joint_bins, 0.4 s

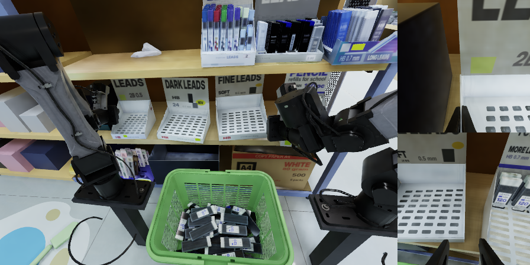R joints 61 62 12 16 47 25, 226 -145 88, 91 14 -40, 16 -99 2, 39. L joints 40 87 13 51 35 14, 309 449 73, 94 4 -33, 4 -100 -1, 3. Camera -244 -1 405, 78 17 -61, 15 -99 -8

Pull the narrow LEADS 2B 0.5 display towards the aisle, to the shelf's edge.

128 128 128 128 128 128 104 129 125 131 135 128 129 84
